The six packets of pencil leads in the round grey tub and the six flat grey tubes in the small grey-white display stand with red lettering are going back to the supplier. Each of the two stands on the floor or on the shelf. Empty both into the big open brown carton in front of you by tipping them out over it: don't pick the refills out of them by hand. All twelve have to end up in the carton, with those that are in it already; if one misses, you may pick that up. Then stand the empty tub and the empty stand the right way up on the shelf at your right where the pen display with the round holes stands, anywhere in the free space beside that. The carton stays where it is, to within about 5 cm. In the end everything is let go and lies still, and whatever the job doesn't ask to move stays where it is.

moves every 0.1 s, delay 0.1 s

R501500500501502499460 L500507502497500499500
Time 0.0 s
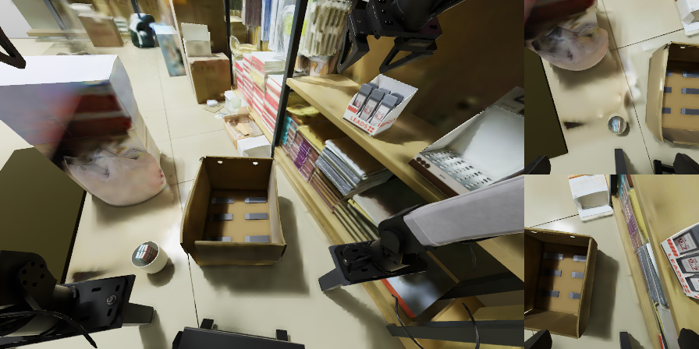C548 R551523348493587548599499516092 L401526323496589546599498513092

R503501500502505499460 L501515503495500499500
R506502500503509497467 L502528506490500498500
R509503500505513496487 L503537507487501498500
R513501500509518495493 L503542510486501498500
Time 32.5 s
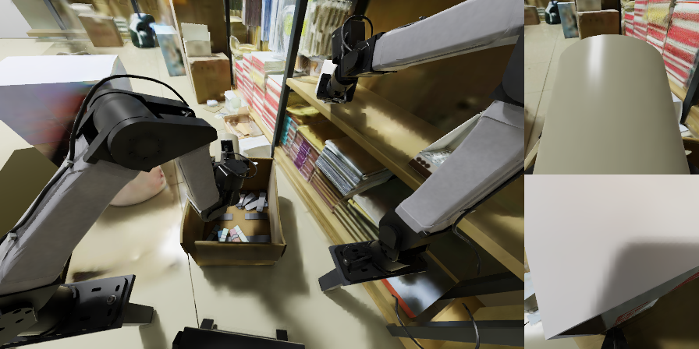C548 R564560401524562575596497472000 L478605365484515598599502516085

R496505512
R499505510
R502505510
R502506509497500500500
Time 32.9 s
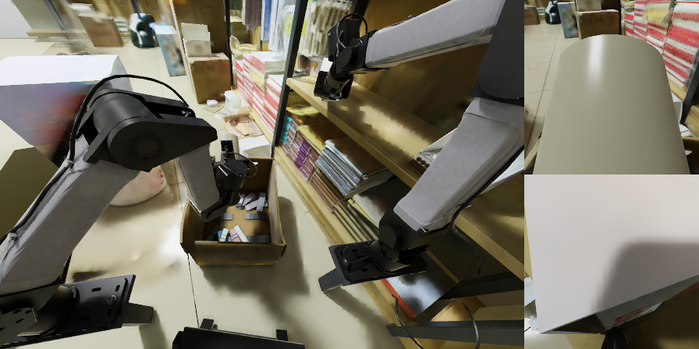C548 R563560406524562575596497472000 L478605365484515598599502516085

R502507509496499499500
R497502494497500499500
R490496479498500500500
R485487471503500504500
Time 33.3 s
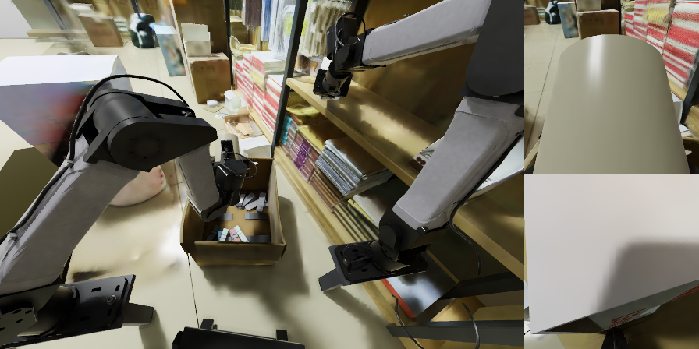C548 R563561408524562574596496472000 L478605365484515598599502516085

R483476467508501509500
R488471475513502513500
R494472487515503516500
R498478494516503518500
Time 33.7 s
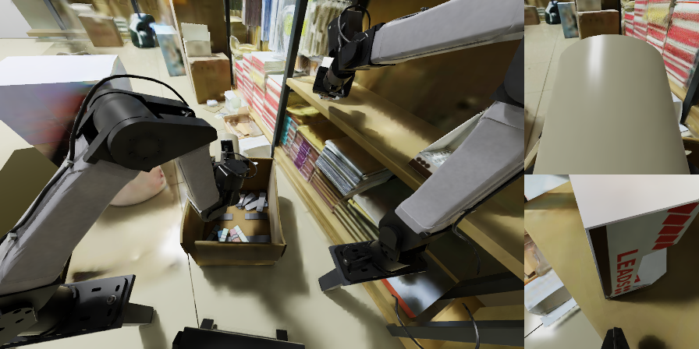C548 R560555400521560577596503471000 L478605365484515598599502516085

R497482497515502519500
R498482495516502521500
R500479494517503522500
R502477492518503524540
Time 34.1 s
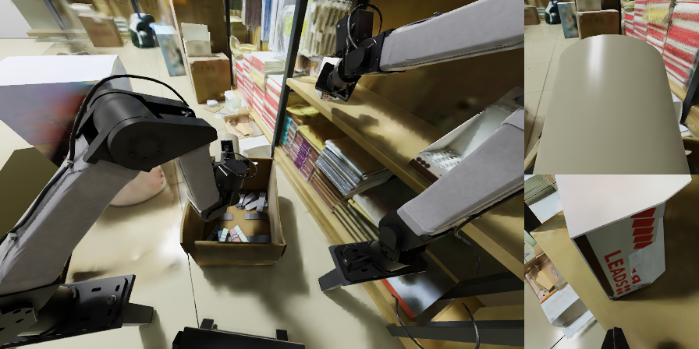C548 R560553398517554583593519469000 L478605365484515598599502516085

R501477492519503525540
R502477491520503526535
R501477491520503527511
R502476491521503527505
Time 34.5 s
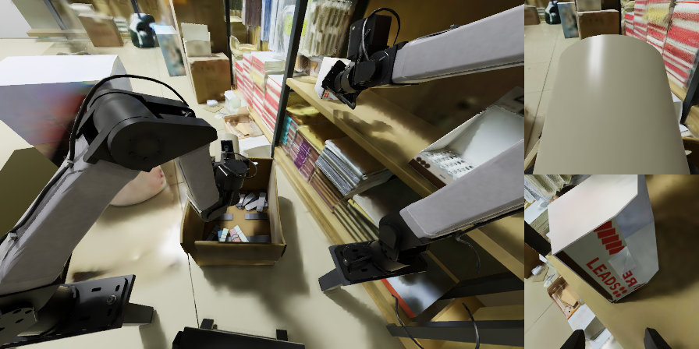C548 R563550395513545589585541467047 L478605365484515598599502516085

R502474491521503528500
R503475490521503528500
R504474490522502528500
R504474489522501527500
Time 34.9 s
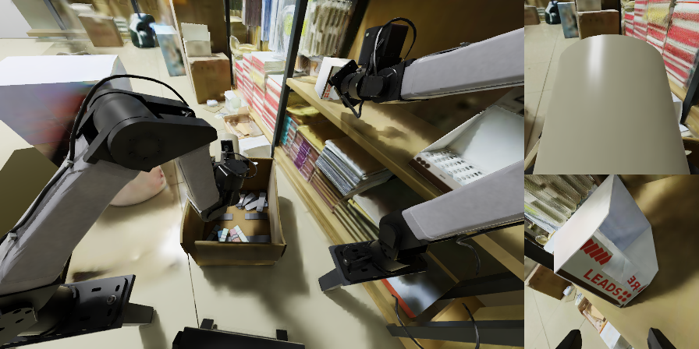C548 R566547393511534594571563469049 L478605365484515598599502516085

R504474488522501527500
R504473487522501527500
R504472486522500527500
R505473486522500527500
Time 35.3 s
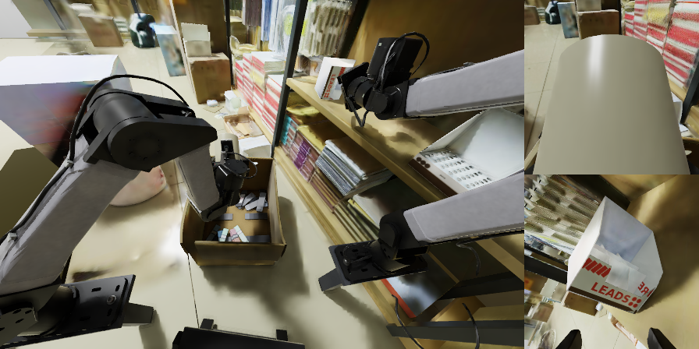C548 R569544389510521597553582477049 L478605365484515598599502516085

R506473485522500527500
R506475485522499526500
R507475484521499526500
R506482487519498525500
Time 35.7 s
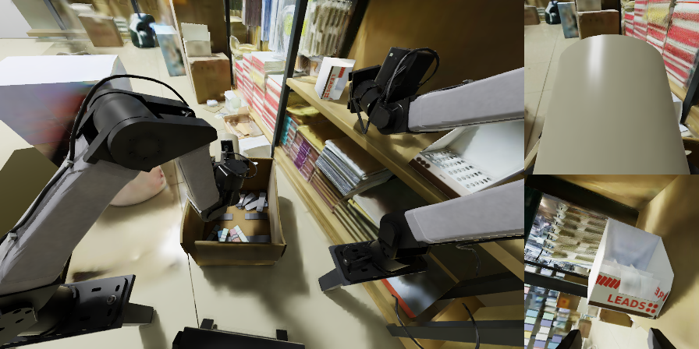C548 R573541386512509599531594488049 L478605365484515598599502516085

R505489490516497525500
R504490498513496522500
R502491505511496520500
R500495514507495515500
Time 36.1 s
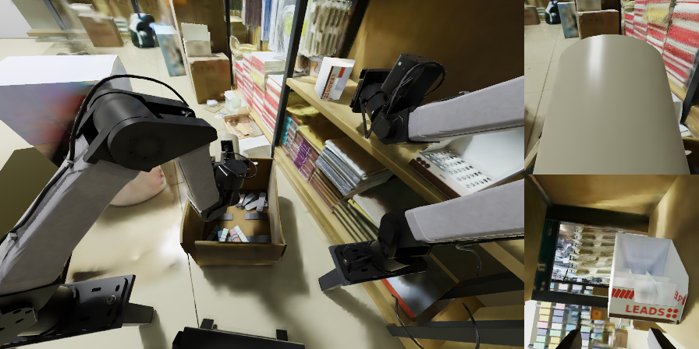C548 R577539385514499599510599499049 L478605365484515598599502516085

R498495519504495512500
R497488515504495508500
R495491511503495505500
R494500508499495502500
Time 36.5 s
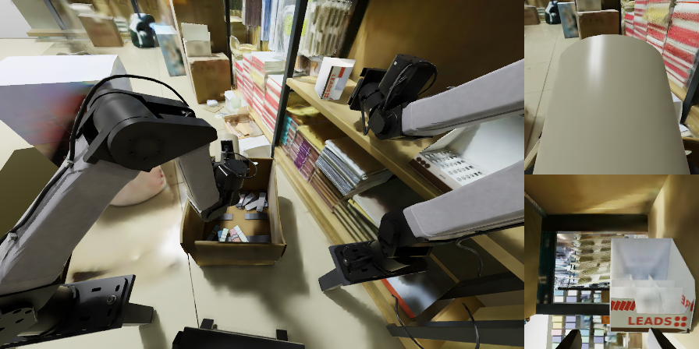C548 R578540390514499599500600501049 L478605365484515598599502516085

R494508508496495501500
R494508507496495501500
R494506507496495499500
R494505508496495498500
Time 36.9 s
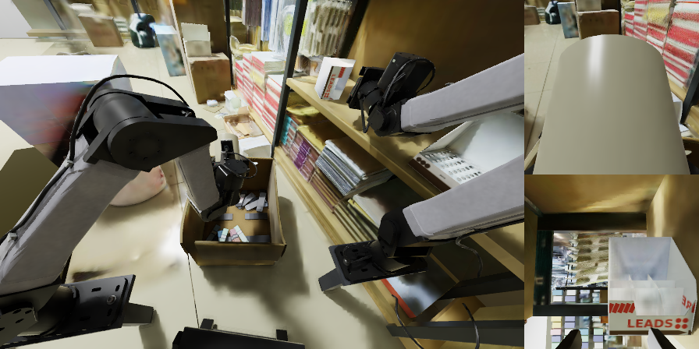C548 R578541392513502599500600498049 L478605365484515598599502516085

R495504508497495497500
R495504508498496497500
R495504509498496497500
R495502508498496497500
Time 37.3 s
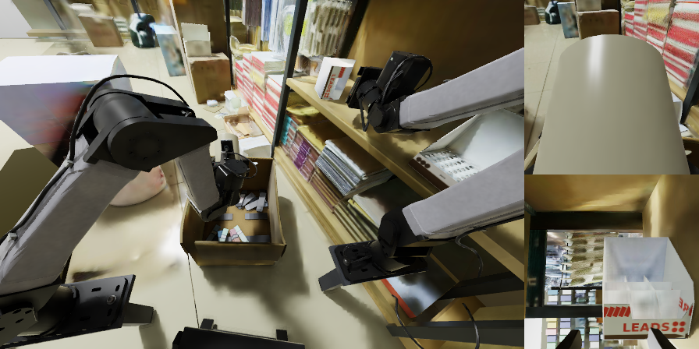C548 R578542394513504599501600496049 L478605365484515598599502516085

R495499506499496498500
R495499503499496498500
R495501502499496498500
R495501501499496498500
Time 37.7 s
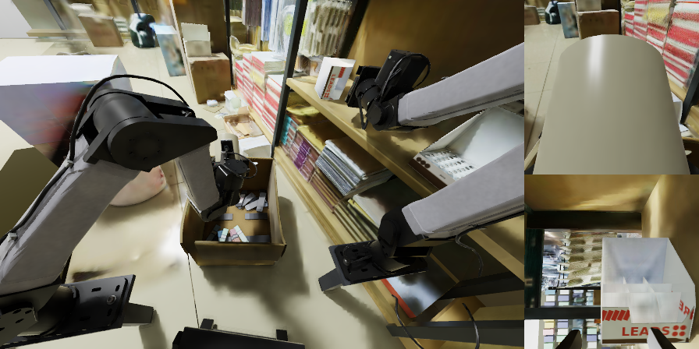C548 R578542395513505599502600495049 L478605365484515598599502516085

R495501501500496499500
R495500501500496499500
R495500501500496499500
R495500501500496499500
R495500501500496499500
R495500501500496499500
R496500501500496499500
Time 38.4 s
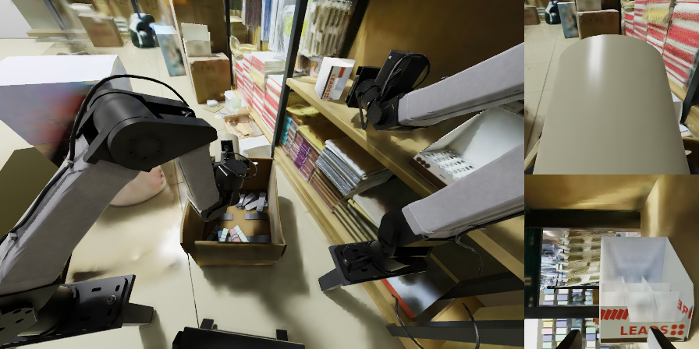C548 R577543395512505599502600494049 L478605365484515598599502516085

R497500501
R498500501
hold
hold
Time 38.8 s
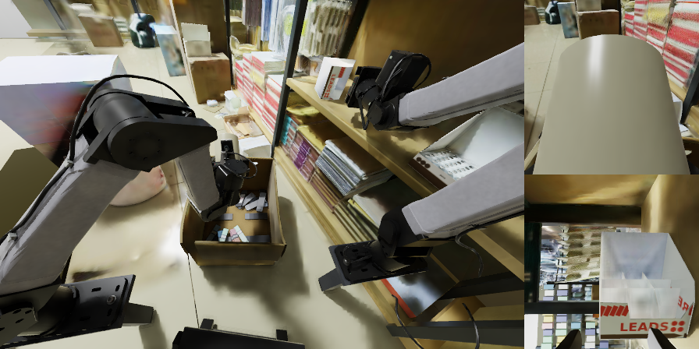C548 R577543395509505599503600494049 L478605365484515598599502516085

hold
hold
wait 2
R498496505502496501500
R495493510503492501500
